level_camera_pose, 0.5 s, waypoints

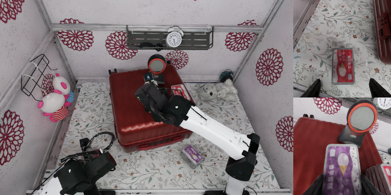R 37 544 468, -7 49 87, 95 -23 21, 60. L -221 730 250, -20 76 61, 95 0 32, 78. Camera 879, 1 77 64, 100 -1 0
R509636367493549587595477521060 L445682312480576561595500532078

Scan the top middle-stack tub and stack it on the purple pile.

R509619371466507594574441531048 L445682312480576561595500531080
